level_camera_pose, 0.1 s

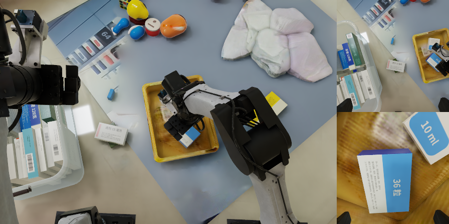R 61 882 276, 1 100 1, 72 -2 69, 90. L -221 483 236, 2 88 47, 100 0 -4, 95. Camera 971, 0 94 34, 100 -1 0
R515721319501600501572498569090 L445621309502588547600500496095

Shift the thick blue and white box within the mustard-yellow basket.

R514721319501600499571500570090
